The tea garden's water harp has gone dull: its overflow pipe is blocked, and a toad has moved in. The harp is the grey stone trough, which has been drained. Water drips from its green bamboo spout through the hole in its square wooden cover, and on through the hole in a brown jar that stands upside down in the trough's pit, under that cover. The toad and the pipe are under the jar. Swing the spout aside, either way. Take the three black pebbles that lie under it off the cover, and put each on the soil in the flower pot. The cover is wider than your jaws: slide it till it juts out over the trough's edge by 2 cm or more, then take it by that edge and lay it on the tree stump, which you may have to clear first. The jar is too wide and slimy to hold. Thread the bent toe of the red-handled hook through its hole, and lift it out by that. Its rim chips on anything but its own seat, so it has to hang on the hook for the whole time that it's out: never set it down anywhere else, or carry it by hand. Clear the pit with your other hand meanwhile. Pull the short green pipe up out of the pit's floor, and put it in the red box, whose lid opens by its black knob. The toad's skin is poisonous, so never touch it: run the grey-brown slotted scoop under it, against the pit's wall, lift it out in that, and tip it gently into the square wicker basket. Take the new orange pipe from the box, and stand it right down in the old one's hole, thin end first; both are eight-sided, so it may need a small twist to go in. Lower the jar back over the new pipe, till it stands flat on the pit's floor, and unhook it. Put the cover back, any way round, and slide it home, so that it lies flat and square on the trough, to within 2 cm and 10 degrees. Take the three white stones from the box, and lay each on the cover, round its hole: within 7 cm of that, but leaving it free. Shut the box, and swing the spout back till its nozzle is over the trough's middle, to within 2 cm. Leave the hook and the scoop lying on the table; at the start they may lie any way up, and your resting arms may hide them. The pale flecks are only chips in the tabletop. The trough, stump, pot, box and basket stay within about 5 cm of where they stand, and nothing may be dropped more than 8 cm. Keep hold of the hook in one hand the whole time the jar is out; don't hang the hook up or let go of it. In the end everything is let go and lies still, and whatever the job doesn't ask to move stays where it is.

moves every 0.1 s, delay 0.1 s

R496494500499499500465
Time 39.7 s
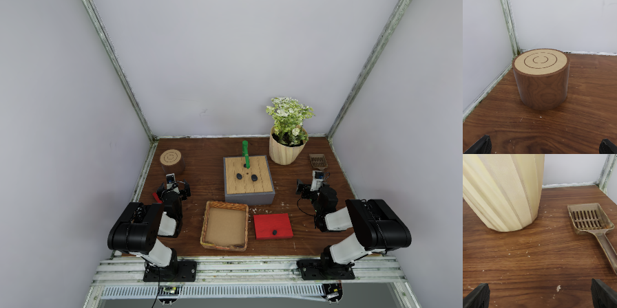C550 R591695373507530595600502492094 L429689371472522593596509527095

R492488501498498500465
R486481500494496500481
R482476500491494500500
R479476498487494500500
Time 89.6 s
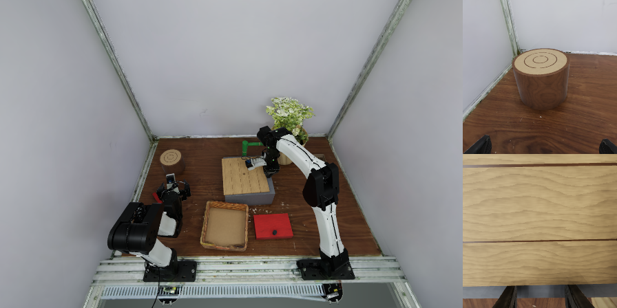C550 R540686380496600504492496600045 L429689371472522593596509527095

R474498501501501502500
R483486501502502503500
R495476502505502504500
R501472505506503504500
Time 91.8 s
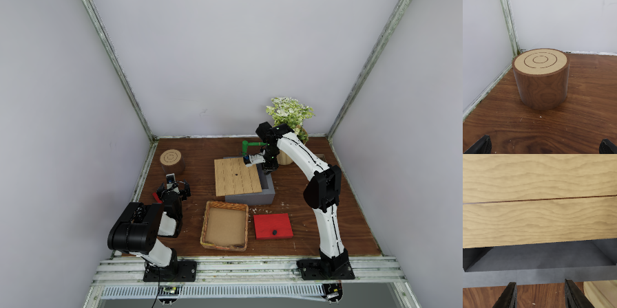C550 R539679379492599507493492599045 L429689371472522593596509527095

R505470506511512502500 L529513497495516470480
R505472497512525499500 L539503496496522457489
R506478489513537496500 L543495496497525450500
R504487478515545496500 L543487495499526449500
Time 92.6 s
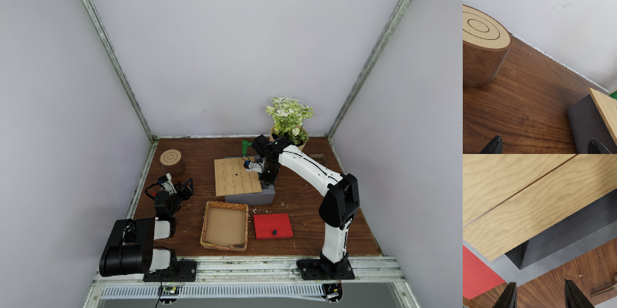C550 R541678359511597521548476585045 L446684369528522594576435493075

R504493472532551508500 L540478492496534460500
R502493472534549514500 L538477490494536463500
R502495470536546519500 L537477488492538465500
R503495469537543523500 L536482486486541467500
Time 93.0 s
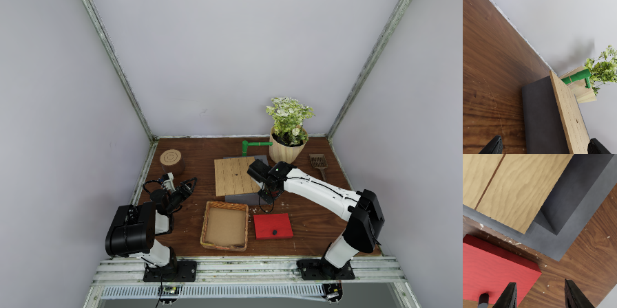C550 R542681344519592535574463556045 L454683369556513581544412483075

R501493470537540526500 L535488483480543469500
R499493473535536530500 L532490487477543475500
R498494474533532533500 L528491490476542481500
R497494475529525535500 L529499498484531489500
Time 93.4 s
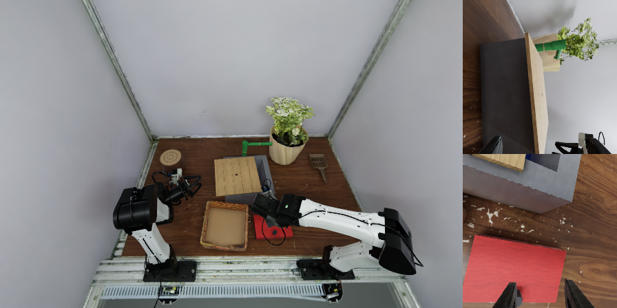C550 R543685325514582555594471519045 L464680369587502549506400492075

R495494476526520537500 L531511504490520494500
R496503483519512528500 L534519503493512497500
R499512489514506517500 L532518505496507498500
R498513500510505510500 L528508508
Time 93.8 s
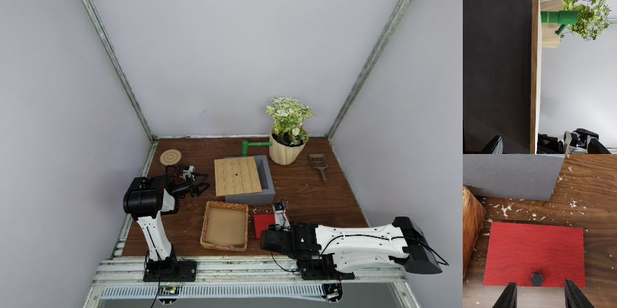C550 R544690314502576565599491509045 L474684369595501531500400502075

R495510506509504508500 L526504512
R492501510508504508500 L522501513
R492496510508503507500 L520502513501497500500
R493492509508502506500 L514503512500496500500
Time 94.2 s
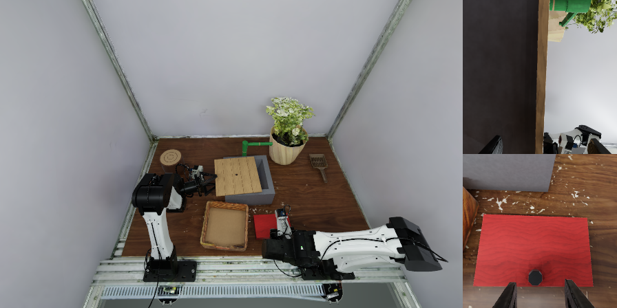C550 R545694313501575566600493506045 L482685371596500529500400501075

R495492509508502504500 L511504511499497500500
R496492509507502503500 L506505509499497500500
R496492509507502503500 L503504507
R496492509507502503500 L502505505
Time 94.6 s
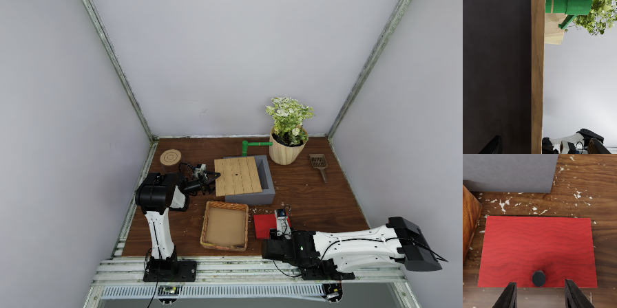C550 R544694313500574567600495506045 L485685373595500530500400500075

R496492509507502503500 L501504504
R496492509507502503500 L501504503
R496492509507502503500 L502504503
R496492509507502503500 L502504503
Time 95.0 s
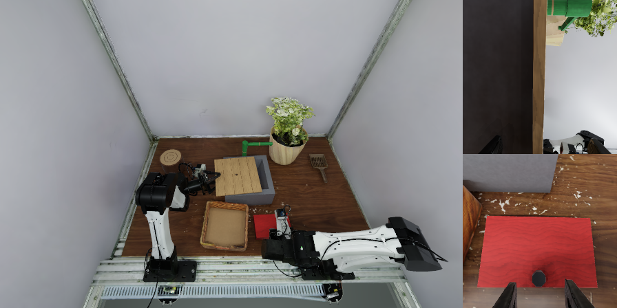C550 R544694313500574567600495506045 L485685373595500531500400500075

R497493508506501503500 L502504503
R498495506504501502500 L502504503
R499497504 L502504503
R500498502 L501504503
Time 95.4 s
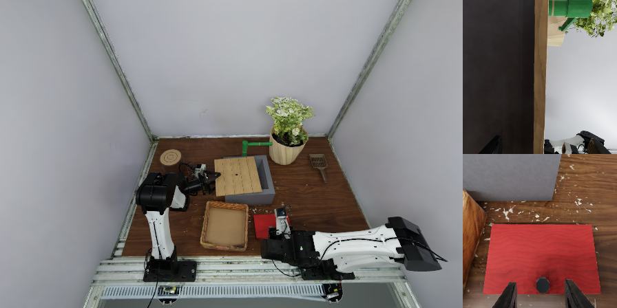C550 R543693315499571570600497505045 L485685374595500531500400500075

R501498501 L500503502
R501498501
R501499502
R501499502
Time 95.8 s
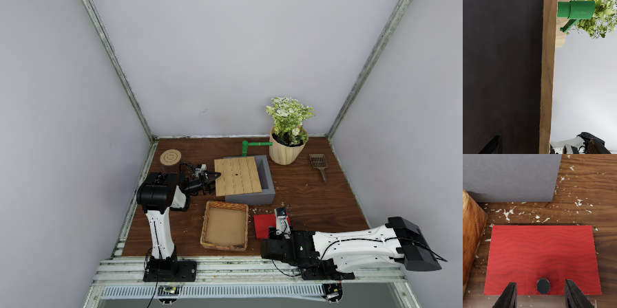C550 R543693315499571571600497505045 L485686374595501532500400501075

R501499501
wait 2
R501499501
R501499502
R501499501
L500499500500500500460
L500500500500500500460
L500499500500500500460
L500499500501500500463
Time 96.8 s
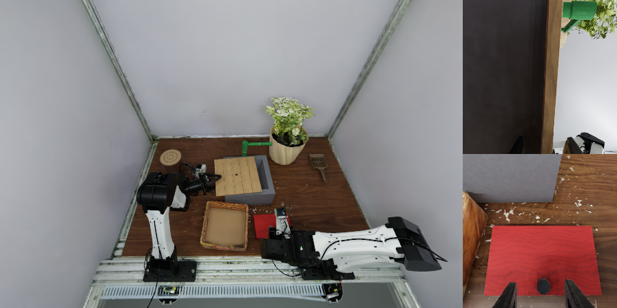C550 R543693315499571571600497505045 L485686374595501532500400501026

L500499500501500500473
L500499500501500500494
L500499500500500500494
L500499500500500500494
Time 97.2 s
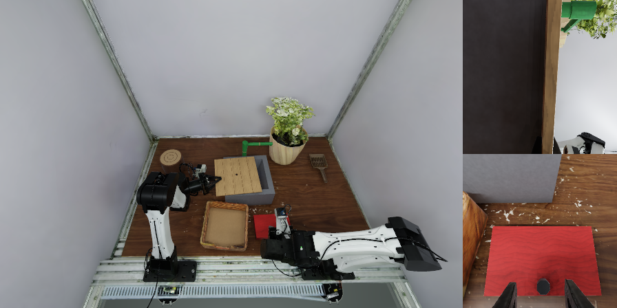C550 R543693315499570571600497505045 L485686374595501532500400501006

L500492500
L500484500
L489477497499502500494
L478471493499503500494
L459471493501503500494
L444474493503502500494
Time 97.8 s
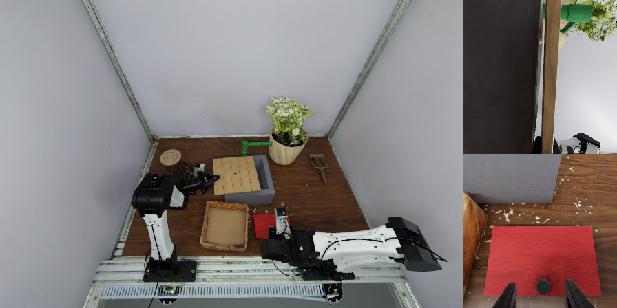C550 R543693315499570571600497505045 L480682375595502533500400504006

L436481502504491501494
L435484510504481501494
L434485517504469502494
L432487521504461502494
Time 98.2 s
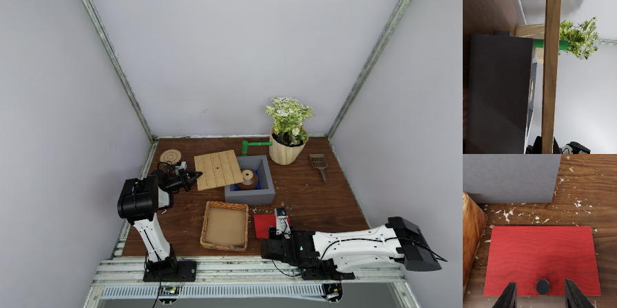C550 R543693315499570571600497505045 L457680378587502549499400506006

L429489523503457502494
L425490525503455503494
L424489524503457503494
L423487523503458504494
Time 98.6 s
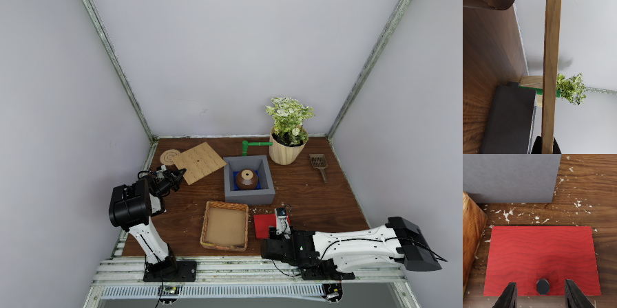C550 R543693315499570571600497505045 L435682385558506581497401510006

L425482521505461505494
L426475521507463506494
L444483517508474506494
L461494514508483506494
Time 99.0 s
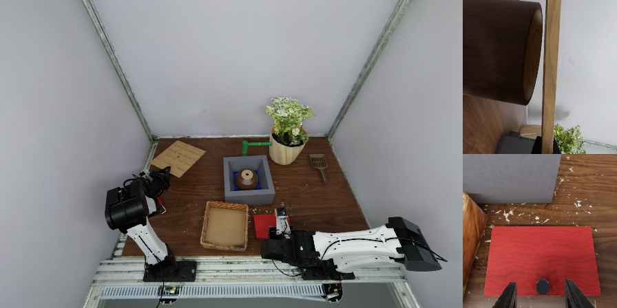C550 R543693315499570571600497505045 L414683391525511596495401512006

L479503507507491505494
L490505503507496505494
L494499501507498504494
L494501501505498503494
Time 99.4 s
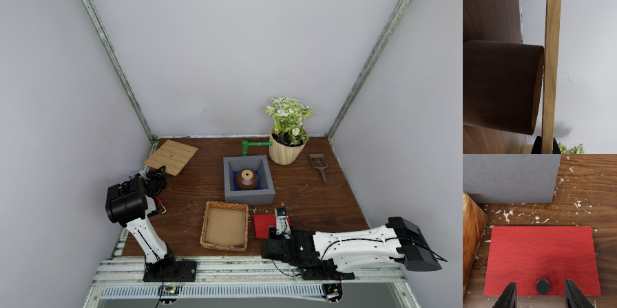C550 R543693315499570571600497505045 L411688392519508598497400509006

L494501500504498502494
L495502500503498502494
L495501500
L495500500
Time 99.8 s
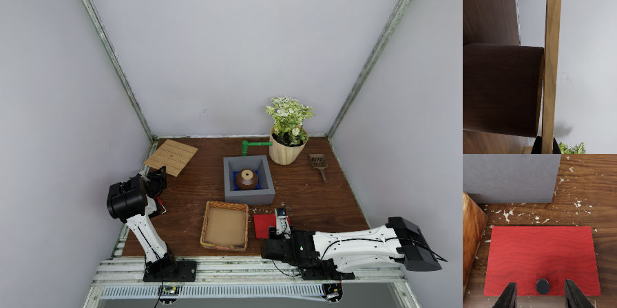C550 R543693315499570571600497505045 L411689393519506598499400506006

L495499500
L495499499
L495499499
L495499499
L495499499
L495499499
L495499499
L495499499
L496499499
L496499500
